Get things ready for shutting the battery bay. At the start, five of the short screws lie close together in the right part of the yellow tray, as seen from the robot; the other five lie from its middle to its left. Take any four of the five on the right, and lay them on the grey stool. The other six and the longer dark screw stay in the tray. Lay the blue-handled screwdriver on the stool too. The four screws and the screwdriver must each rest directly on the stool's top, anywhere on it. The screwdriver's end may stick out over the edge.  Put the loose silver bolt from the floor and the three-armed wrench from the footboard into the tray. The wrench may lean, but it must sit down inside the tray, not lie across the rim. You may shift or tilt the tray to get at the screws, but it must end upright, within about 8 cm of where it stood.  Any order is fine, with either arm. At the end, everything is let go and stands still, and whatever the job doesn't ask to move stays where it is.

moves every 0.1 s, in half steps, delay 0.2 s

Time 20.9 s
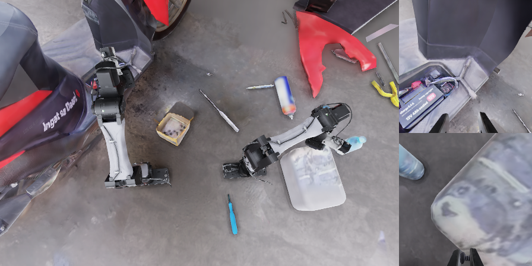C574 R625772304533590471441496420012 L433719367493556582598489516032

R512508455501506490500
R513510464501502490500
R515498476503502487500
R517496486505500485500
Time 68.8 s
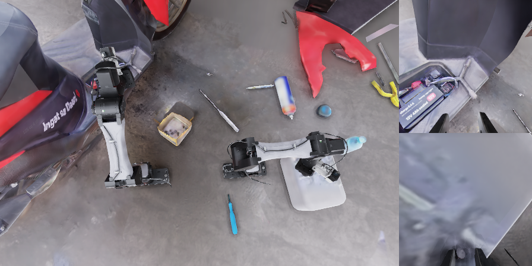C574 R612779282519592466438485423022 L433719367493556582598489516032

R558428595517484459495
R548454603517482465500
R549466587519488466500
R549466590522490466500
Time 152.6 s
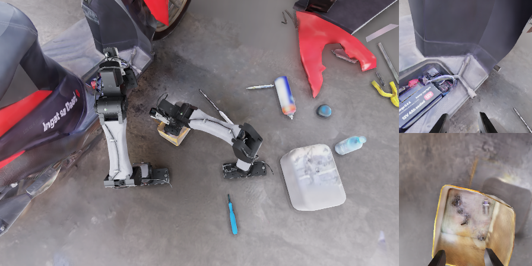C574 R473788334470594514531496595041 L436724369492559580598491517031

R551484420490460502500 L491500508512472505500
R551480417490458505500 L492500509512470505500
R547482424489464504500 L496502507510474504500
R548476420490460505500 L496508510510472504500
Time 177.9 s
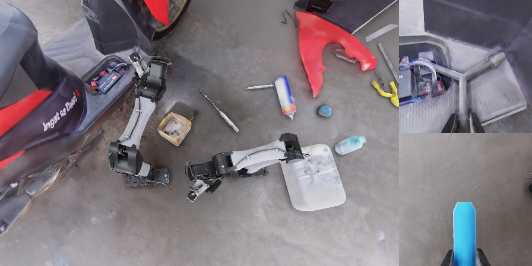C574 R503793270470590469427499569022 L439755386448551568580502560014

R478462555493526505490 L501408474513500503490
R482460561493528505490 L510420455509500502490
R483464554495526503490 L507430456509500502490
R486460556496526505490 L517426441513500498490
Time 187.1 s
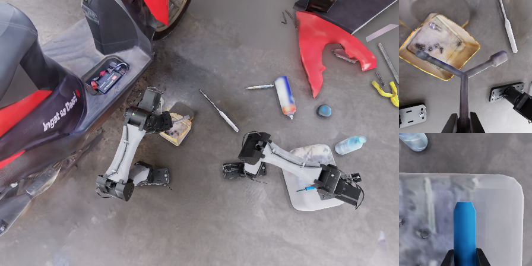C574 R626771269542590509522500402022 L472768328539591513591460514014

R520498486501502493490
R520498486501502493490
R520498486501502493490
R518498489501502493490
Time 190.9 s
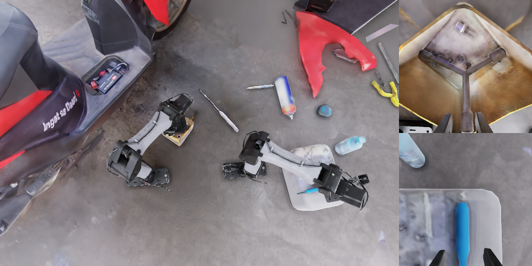C574 R629758267551586507520495402040 L476799331503600498598498520025

R477496512507498517500 L497446495
R482510508508498515500 L500422494503504500500
R488510505505498512500 L498418490504506501500
R492506503505500510500 L491428479513516503500
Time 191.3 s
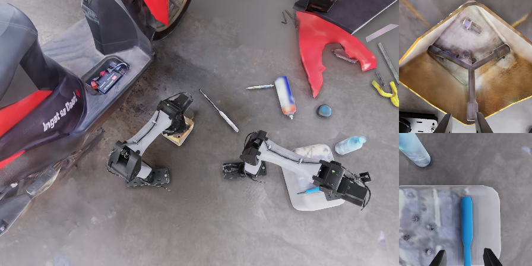C574 R626755268548587508520497402040 L476792331501600499598499520025

R493504502503500508500 L488434477523524504500
R496502502503500508500 L489454480519520503500
R496502502 L489458488523522501500
L494464495523522501500
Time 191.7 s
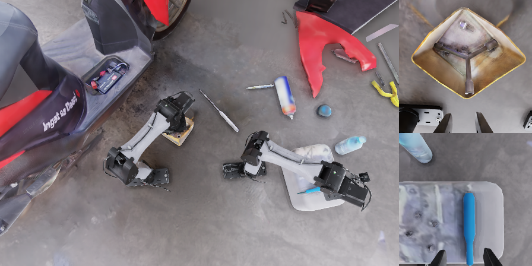C574 R625755268546588509521500402040 L476782328500600507599499513025

L497464495523524501500
L497470497518518500500
L497474500518516500500
L499476502516516500500
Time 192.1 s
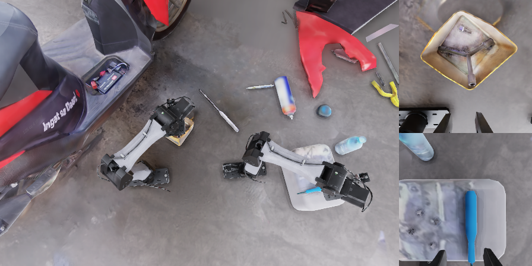C574 R624755269544589510521501402040 L475778326500599515600499504025

L502474501517518499500
L502472501517516499500
L502472501518516497500
L502472501518516497500
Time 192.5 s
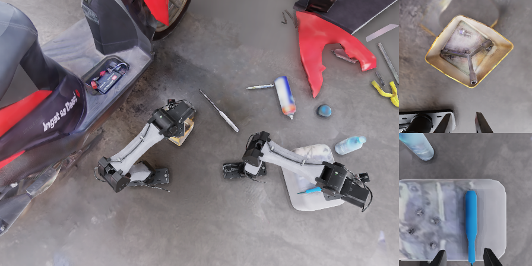C574 R624755269544589510521501402040 L475775325500598521600501499025

L502478504515512497500
L500484506510510498500
L502488507507508498500
L503490508507506498500
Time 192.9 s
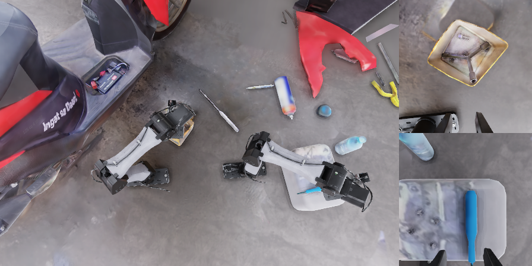C574 R624755269544589510521501402040 L475773325500597526600501495025

L505492507505506497500
L505492507505506497500
L505492507505506497500
L505492507507504495500
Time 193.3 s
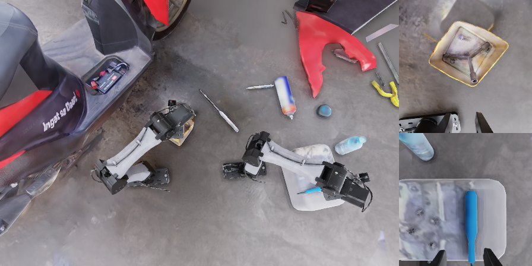C574 R624755269544589510521501402040 L475773325500597526600502493025

L505494507504502495500
L505496504
L505500504
L506500502
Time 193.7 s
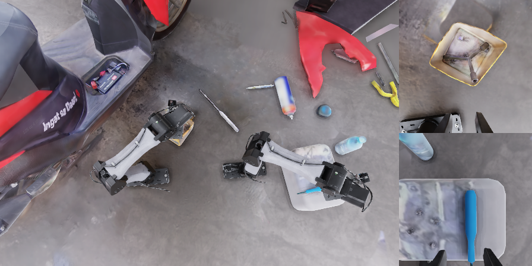C574 R624755269544589510520501402040 L474772325501596527600501491025

L505502504
L505502504
L506502502
L504502501
hold
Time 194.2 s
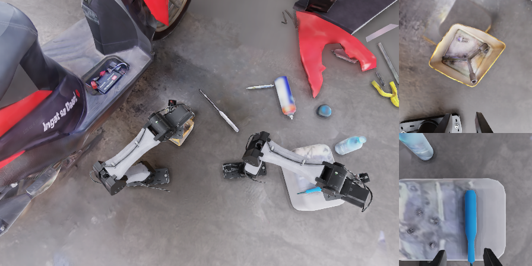C574 R624755268544589510520501402040 L475772325502596528600501491025

hold
hold
hold
hold
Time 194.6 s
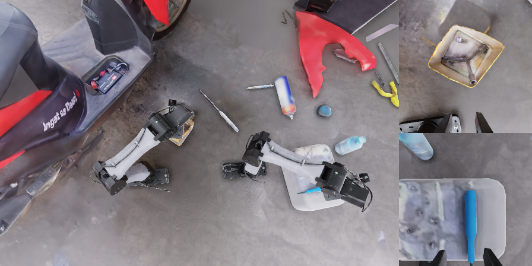C574 R624755268544589510520501402040 L475772325502596528600500491025

hold
hold
hold
hold
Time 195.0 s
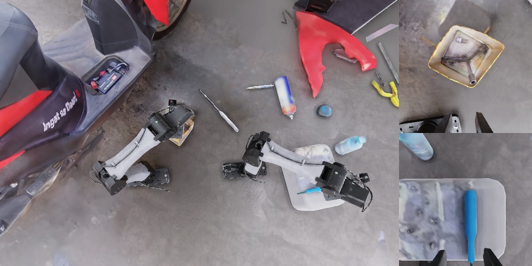C574 R624755268544589510520501402040 L475772325502596528600500491025

hold
hold
hold
hold
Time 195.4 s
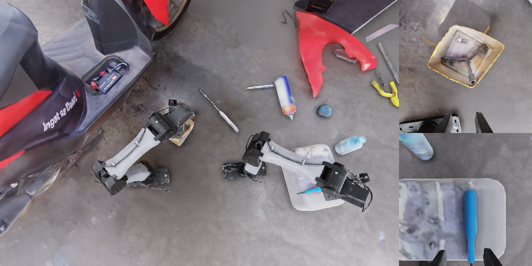C574 R624755268544589510520501402040 L475772325502596528600500491025

done
